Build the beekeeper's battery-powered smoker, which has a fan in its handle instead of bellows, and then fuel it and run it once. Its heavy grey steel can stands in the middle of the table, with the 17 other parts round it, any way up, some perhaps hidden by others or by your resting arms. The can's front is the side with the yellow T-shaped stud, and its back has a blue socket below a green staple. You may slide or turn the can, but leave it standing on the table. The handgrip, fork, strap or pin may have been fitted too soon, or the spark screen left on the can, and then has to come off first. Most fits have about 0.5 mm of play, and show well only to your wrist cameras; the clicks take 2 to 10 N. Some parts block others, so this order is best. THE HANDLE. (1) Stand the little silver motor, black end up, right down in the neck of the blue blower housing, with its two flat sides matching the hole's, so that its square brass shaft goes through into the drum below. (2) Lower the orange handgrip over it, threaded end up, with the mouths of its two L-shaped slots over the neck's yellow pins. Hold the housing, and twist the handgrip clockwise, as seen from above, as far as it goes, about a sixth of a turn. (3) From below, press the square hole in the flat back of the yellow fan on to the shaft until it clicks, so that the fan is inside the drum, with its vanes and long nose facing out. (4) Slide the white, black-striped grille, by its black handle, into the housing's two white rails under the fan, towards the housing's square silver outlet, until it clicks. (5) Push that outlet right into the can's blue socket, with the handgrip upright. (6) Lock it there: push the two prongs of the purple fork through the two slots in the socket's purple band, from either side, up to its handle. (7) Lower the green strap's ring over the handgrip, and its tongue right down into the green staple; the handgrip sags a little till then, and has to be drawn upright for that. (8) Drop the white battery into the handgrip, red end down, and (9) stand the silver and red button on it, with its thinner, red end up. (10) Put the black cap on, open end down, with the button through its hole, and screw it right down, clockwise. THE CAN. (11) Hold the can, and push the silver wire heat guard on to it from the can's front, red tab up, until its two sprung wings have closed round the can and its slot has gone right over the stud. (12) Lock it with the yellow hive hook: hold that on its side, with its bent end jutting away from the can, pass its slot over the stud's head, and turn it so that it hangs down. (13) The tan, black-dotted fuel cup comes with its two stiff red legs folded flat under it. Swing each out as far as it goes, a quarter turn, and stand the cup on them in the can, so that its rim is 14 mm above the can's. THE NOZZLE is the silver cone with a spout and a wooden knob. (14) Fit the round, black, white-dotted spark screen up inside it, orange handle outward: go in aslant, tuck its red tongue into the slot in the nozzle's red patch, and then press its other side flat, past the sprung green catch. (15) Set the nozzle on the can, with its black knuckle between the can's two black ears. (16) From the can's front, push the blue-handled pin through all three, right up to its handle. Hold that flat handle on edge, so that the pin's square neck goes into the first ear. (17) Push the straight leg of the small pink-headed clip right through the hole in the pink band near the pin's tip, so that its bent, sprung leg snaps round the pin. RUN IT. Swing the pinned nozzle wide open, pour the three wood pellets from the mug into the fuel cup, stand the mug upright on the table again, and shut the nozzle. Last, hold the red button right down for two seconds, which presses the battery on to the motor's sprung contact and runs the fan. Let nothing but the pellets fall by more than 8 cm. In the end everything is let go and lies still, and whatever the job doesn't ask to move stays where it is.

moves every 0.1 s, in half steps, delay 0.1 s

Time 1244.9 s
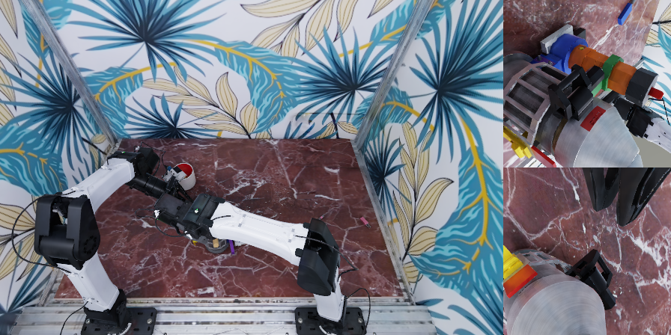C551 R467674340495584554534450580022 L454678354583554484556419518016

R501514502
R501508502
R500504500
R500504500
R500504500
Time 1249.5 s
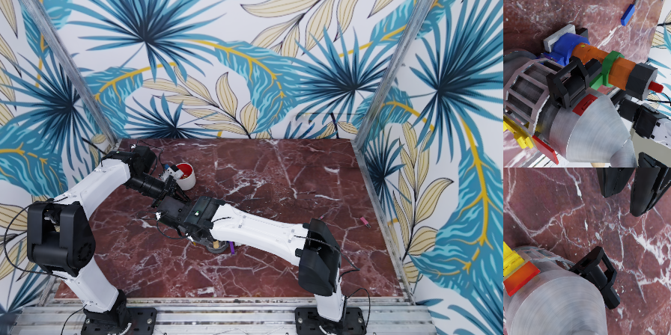C551 R468674339496584555533450580034 L452674351579560488561422512016

R507396477500504503500 L396454463543482576500
R531416488494516502500 L389462464540480578500
R552446497490528500500 L387468468539478579500
R583506505480548498500 L393472476535478575500
R604538511477564503500 L398470482534480570500
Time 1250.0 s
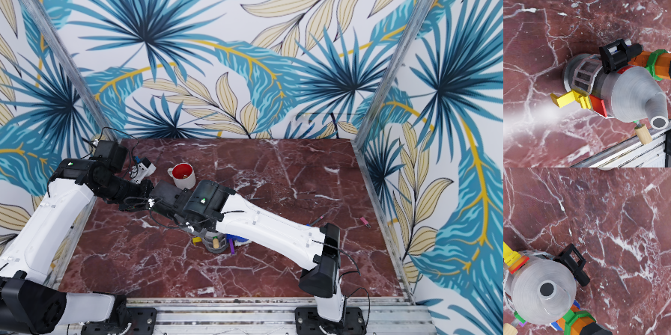C551 R470654337492582556543452577034 L436661342550585517586449498016

R620556518473578511500 L410470488532482564500
R626554516474584521500 L418468494531484557500
R619548514475588530500 L428466499529486551500
R611546513478588533500 L433464503526486545500
R601550513478588533500 L443468505524488540500
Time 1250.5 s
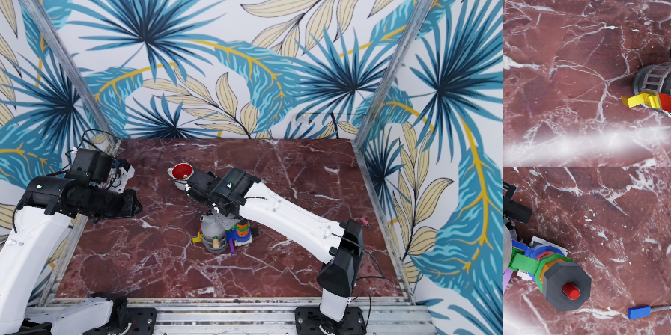C551 R493662342511589545574462555034 L425656337522591534597477498016

R597554514478588533500 L449468507523488535500
R597556514476588534500 L459472510520490528500
R597556514476586534500 L467476514518492522500
R595554513478586533500 L475482517513492516500
R591552514478584533500 L481484518510494512500
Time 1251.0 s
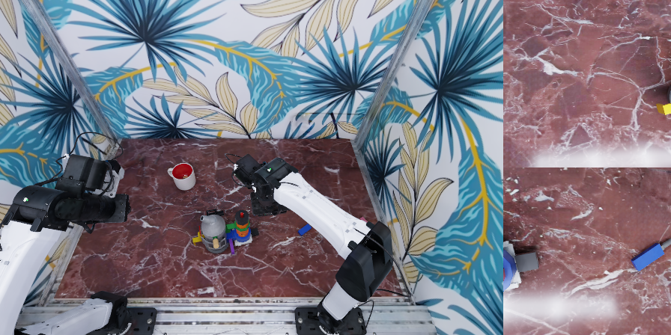C551 R521673347517596524598483500034 L418652334506590544600493501016

R591554514478582533500 L487486519509496511500
R589554515479582535500 L488486517509496508500
R589552515479582535500 L489486519509496508500
R587550515479580535500 L489486519509496508500
R571556515481570531500 L489486519509496508500
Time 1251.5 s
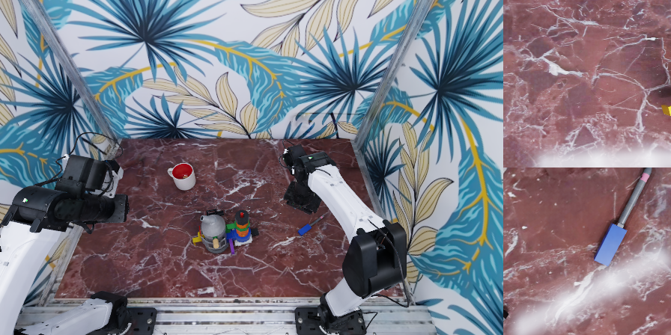C551 R542682352510599508587495451034 L417652334504590544600494501016

R558570512479560528500 L489486519509496508500
R531586506480542524500 L489486519509496508500
R514590504484528518500 L489486519509496508500
R498586501490516513500 L491486518508496507500
R490582503493508511500 L491486518508496507500
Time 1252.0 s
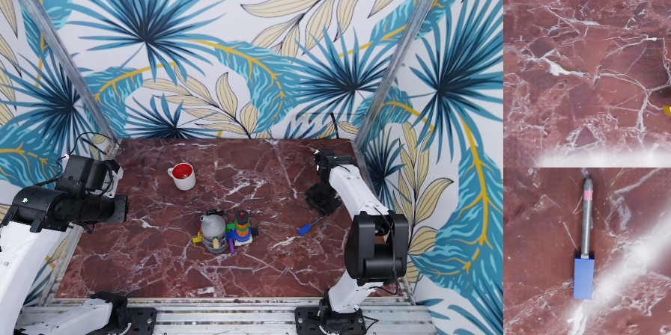C551 R557694354498600498561500421034 L417652334504590544600495501016

R490572503496504508500 L491486518508496507500
R490564503496502508500 L489486519508496507500
R491552502495502507500 L491486520511496507500
R491544502495502507500 L492486519509498505500
R492536499494502505500 L494488518509498505500
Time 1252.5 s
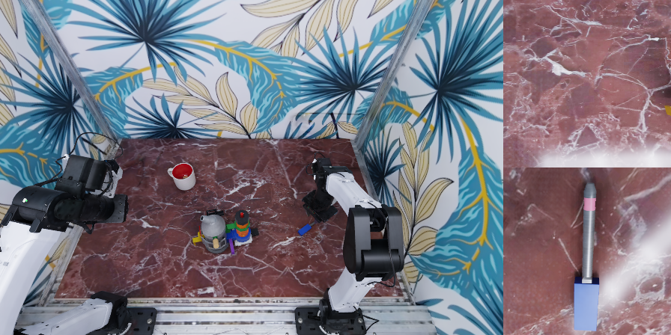C551 R556704355496600499560501420034 L417652334503590544600496502016

R492532493492502506500 L494488518508498504500
R492526491492502506500 L494488518508498504500
R491524489489502506500 L494488518508498504500
R493522488489502506500 L494488518508498504500
R493520488489502506500 L494488518508498504500
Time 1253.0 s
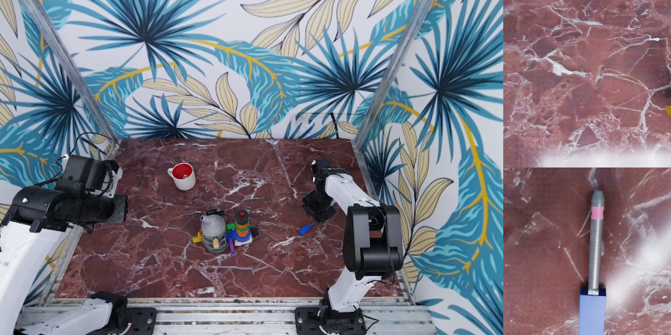C551 R556706356496600500560503420034 L416652334503590544600496502016

R493520488489502506500 L495488517508498504500
R491520486489502506500 L497488518508498504500
R491520486489502506500 L494488518508498504500
R491520486489502506500 L494488518508498504500
R493520485489502506500 L494488518508498504500
R493520485489502506500 L495488519508498504500
R494516487489500506500 L494488518508498504500
R494512489491500505500 L494488518508498504500
R495512491493500503500 L494488518508498504500
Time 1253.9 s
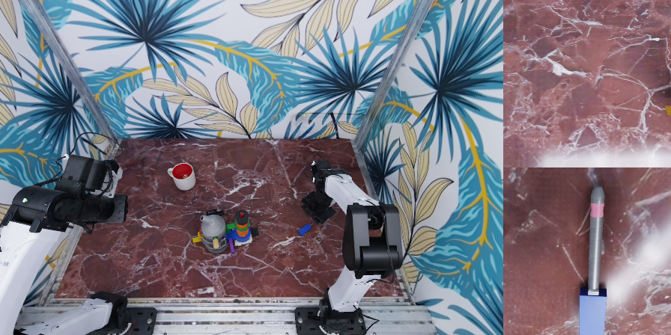C551 R556707356495600499560502420034 L416652334503590544600496502016

R497512490493500503500 L497488518508498504500
R497510490493500503500 L497488518508498504500
R497510490493500503500 L495488517508498504500
R497510490493500503500 L495488517508498504500
R497512490493500503500 L497488515508498504500
R497512490493500503500 L497490515507498502500
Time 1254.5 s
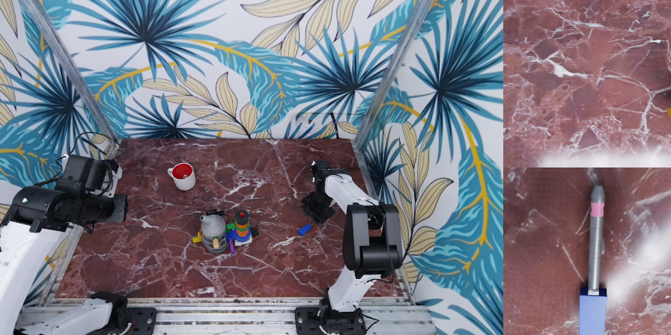C551 R556707356495600499560502420034 L416652334502589545600496502016

R498510491493500503500 L497490515507498502500
R498508491494500502500 L497490515507498502500
R498508491493500501500 L497490515507498502500
R498508491494500502500 L496490514505498503500
R498508491494500502500 L496490514505498503500
R498508491494500502500 L497492513
R498508491494500502500 L499494511
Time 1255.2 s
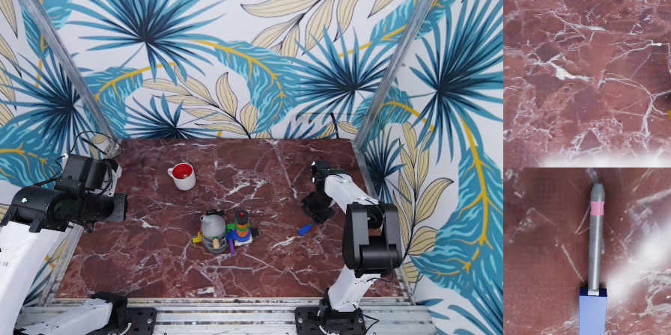C551 R556708355494600499560502420034 L416651335502589546600497502016

R498508491494500502500 L499494511
R498506491494500502500 L499494511
R499504493 L500494510
R501502494 L499494508
L499494508
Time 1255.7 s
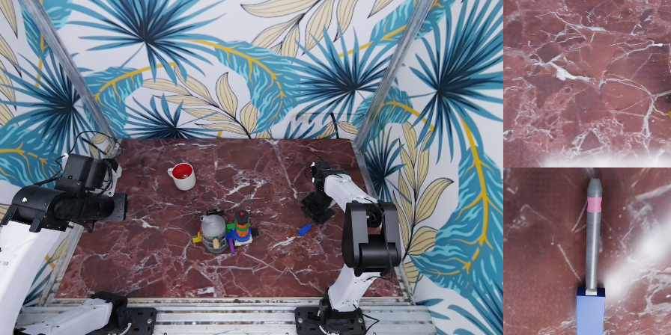C551 R555708355493600497559501420034 L416651335501589546600497502016

L498494510
L498494510
L498494510
L499494508
L499494508
L499496508
L499496508
L499496508
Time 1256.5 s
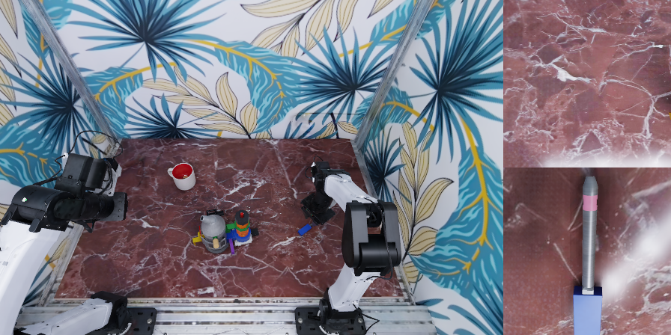C551 R555709354493600496559501419034 L416651335501589546600498502016

L501496507
L499496506
L499498506
L499496506
L499498506
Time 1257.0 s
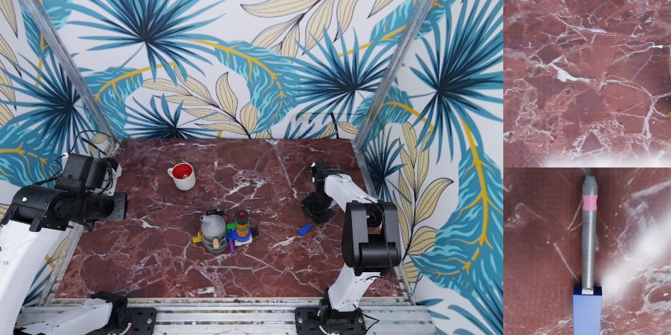C551 R555709354493600496559501419034 L416651336501589546600498502016

L499498506
L499496506
L499498506
L499498506
L499498506
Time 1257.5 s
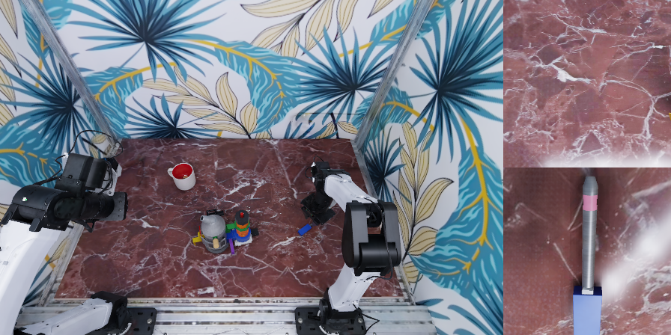C551 R555709354493600496559501420034 L416651336501589546600498502016

L499498506
L499498506
L499498506
L501498504
hold
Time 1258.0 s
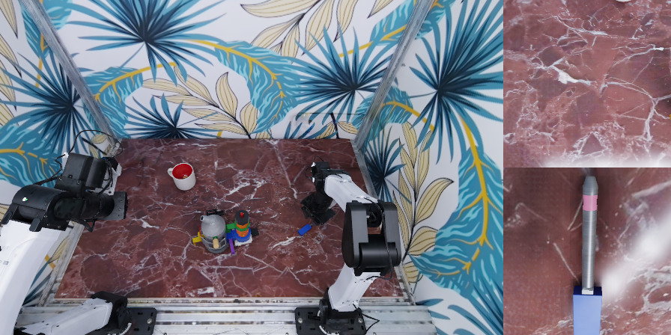C551 R555709354493600496559501420034 L416651336500588547600498503016

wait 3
R499508498503502495500
R496516495504502489500
R496526495502502490500
R500526503505502491500
R502516512508502494500
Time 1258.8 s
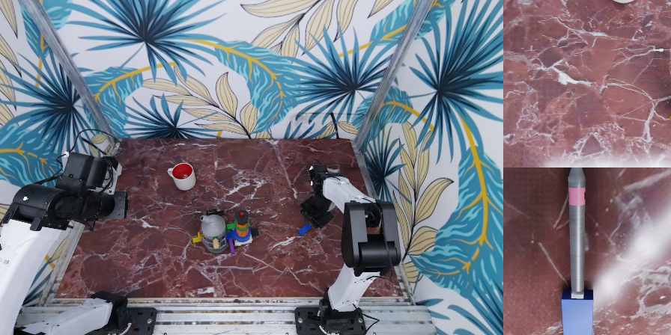C551 R555711352495600494559499419034 L416650336500588547600498503016

R503518510506502495500
R502518509505502496500
R501520507503502495500
R501522504503502495500
R502520506503502495500
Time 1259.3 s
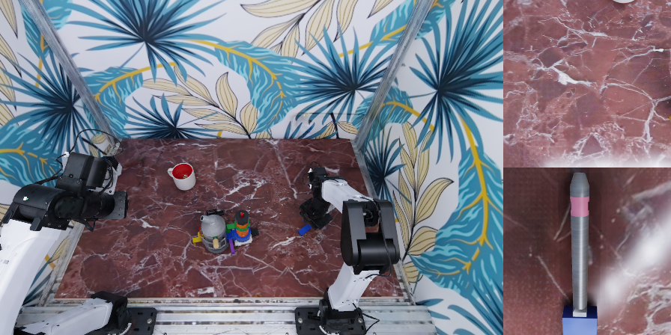C551 R555715353495600496559500419034 L416650336500588547600498503016

R501520504503502495500
R501516507503502495500
R501510507503502495500
R501506507
R501504504
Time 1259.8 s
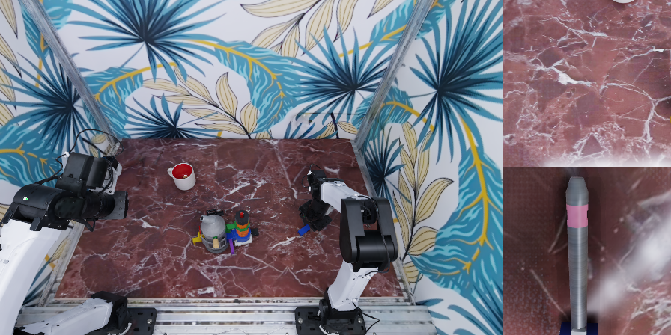C551 R555717353495600496559500419034 L416650336500588547600498503016

R501502504
hold
hold
hold
hold
hold
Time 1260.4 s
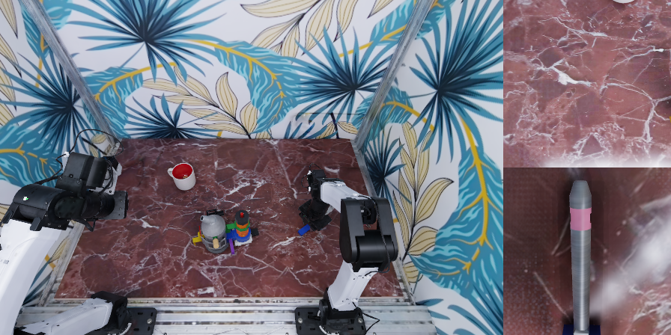C551 R555718353496600497558500419034 L416650336500588547600498503016

R500508500
R500514500
R500512500
R500508503
hold
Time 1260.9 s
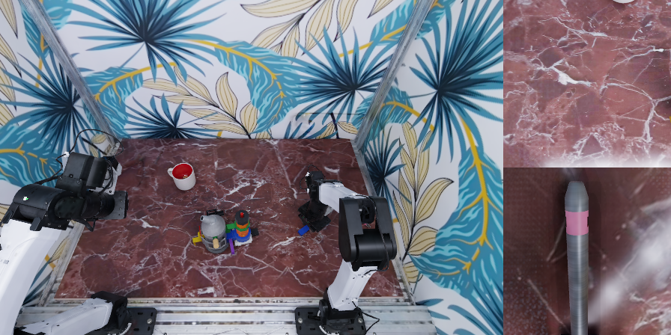C551 R555719353498600497558499419034 L416650336500588547600498503016

hold
hold
R498500501500498500474
R500500500500498500474
R500498500500498500486
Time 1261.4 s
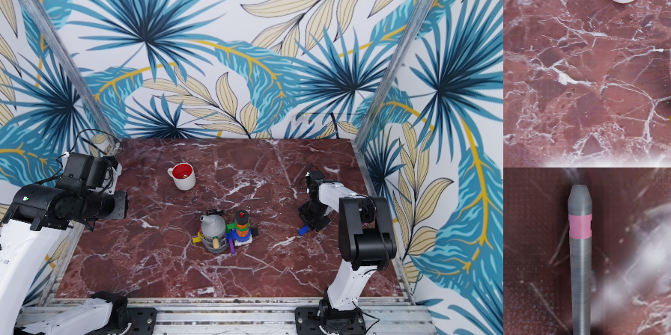C551 R555720354498600497558499419021 L416650336500588547600498503016

R500498500500498500490
R500498500501498502490
R500498500500498500490
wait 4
R500490500 L509498514503508495510
R500480500 L520494528505514491510
R493456503503500503490 L546488560508530478507
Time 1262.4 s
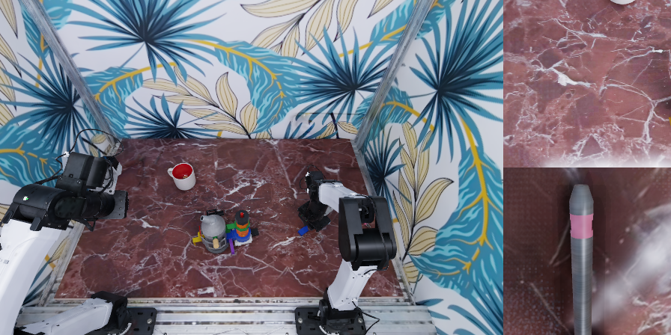C551 R555720354498600497558499419019 L416650337501588547600498503020

R486434509 L566482588513542469500
R458408524514500511490 L585474611519554459500
R434390536524500517490 L600468620523564453500
R400386542531502529490 L603462617525566451500
R377388548535504536490 L601458612528566452500
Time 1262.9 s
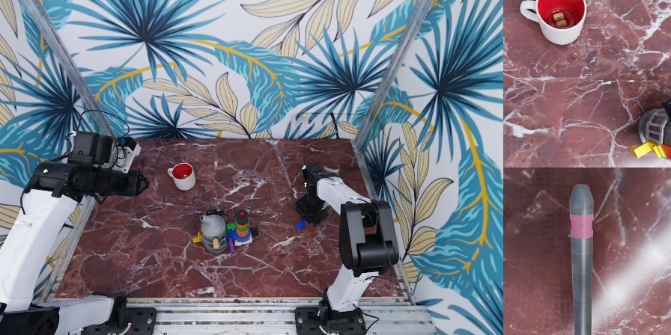C551 R549709356495600502560504420019 L428649355529583548595479478026

R363390554537504539490 L592458598526562456500
R359388560540506543490 L584458584524556457500
R356384567542506546490 L572460570523550461500
R357378575546506548490 L563464559521544465500
R354372577547506549490 L552472545516536472500
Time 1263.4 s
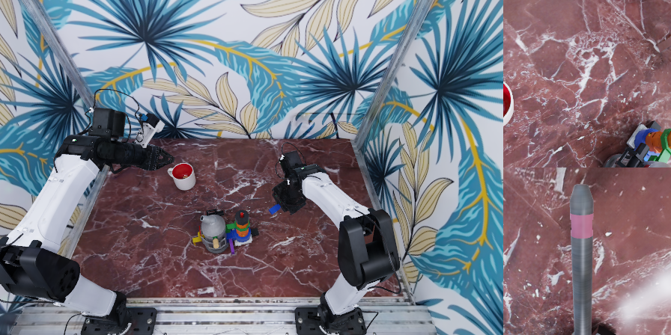C551 R527695363479596518559527424019 L442646373559569543579464450026

R352366578549506551490 L543478534514528476500
R352362581550506552490 L535488521510520484500
R352362581550504552490 L530494512508514488500
R355368581549504551490 L523494507505512491500
R356374580547504549490 L521496504504510492500
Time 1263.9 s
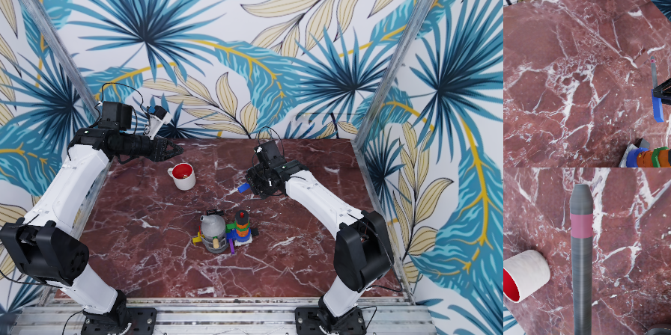C551 R497676375456579542547560435019 L448644381570559539568460439026

R370378577545504546490 L517500502502508493500
R380376574545504543490 L514498499502508493500
R396378569543506540490 L512498498501508494500
R407384563541506538490 L510500497499506493500
R426396552535504534490 L512500496499506493500
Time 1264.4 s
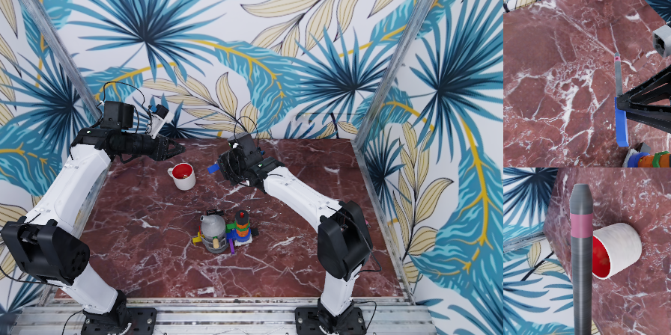C551 R473663385442560555533579449019 L449644382571558539567460437026

R440406546531504529490 L512500496499506493500
R458416537527504524490 L511500494498508494500
R467422529525502521490 L511502494498508494500
R479432522519502518490 L511502494498506494500
R485438520518500516490 L509502492498506494500
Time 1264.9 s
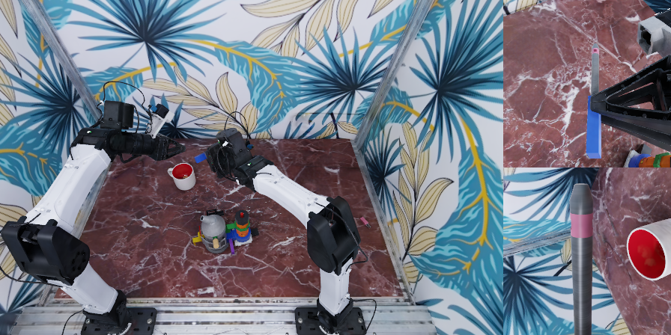C551 R465658389438550561526586456019 L449644383571558540567461437026

R488442517515500516490 L509502492498506494500
R489444514514500514490 L509502492498506494500
R489446514514500514490 L509502492498506494500
R489446514516500513490 L511502494498506494500
R489446514516500513490 L509502495498506494500
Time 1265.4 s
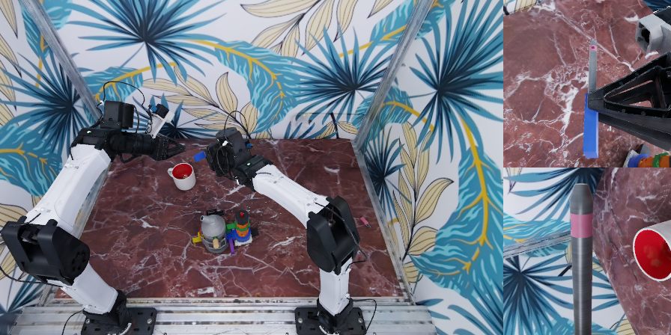C551 R464656390438548562524587457020 L449644383572558539567461437026

R489446514516500513490 L506504495496504495500
R489448514514500511490 L505506496
R489448514514500511490 L505506496
R489448514514500511490 L503506497
R489448512513498513490 L503506497
R489450512513498513490 L503506497
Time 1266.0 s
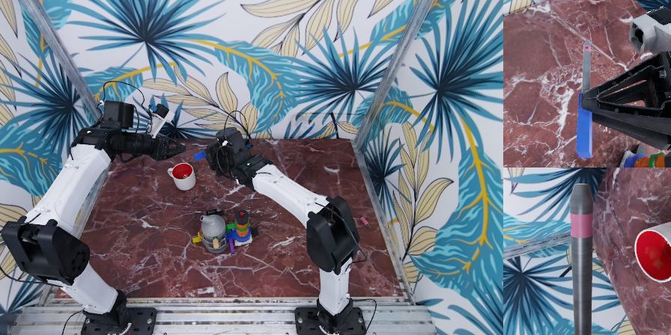C551 R464656390438548562524587457020 L450643382573557538565460436026

R490454510512498511490 L503506497
R492462509510498510490 L503506497
R491462508510498510490 L503508497
R491464508510498510490 L502508499
R491464508510498510490 L500508500
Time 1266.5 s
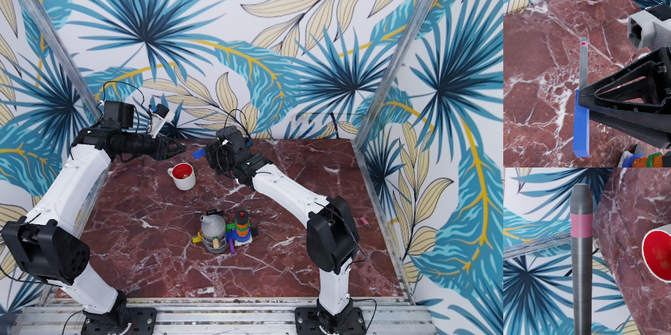C551 R464654391437546563523588458020 L450643382574556538564459435026

R492464506510498510490 L500508500
R492466506509498508490 L500508500
R492466506509498508490 L500508500
R492466506509498508490 L500506500
R492466506509498508490 L500506500
R492466506509498508490 L500506500
R492466506509498508490 L499506498
R494470505509498508490 L500506500
